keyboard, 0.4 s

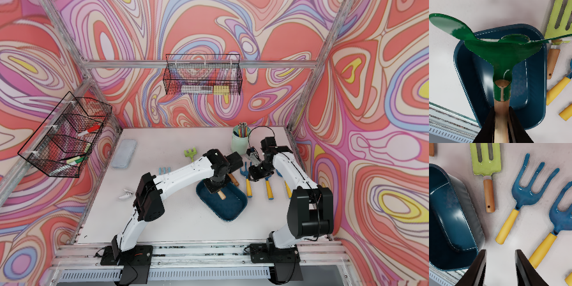R 184 772 429, -28 95 14, 89 20 42, 37. L 10 765 368, -2 99 12, 84 -5 55, 17. Camera 899, 0 77 64, 100 0 0

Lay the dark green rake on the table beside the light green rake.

R> a28 r1 s7 i1 q7 j1 x1 L> a49 f3 w15 e8 x15
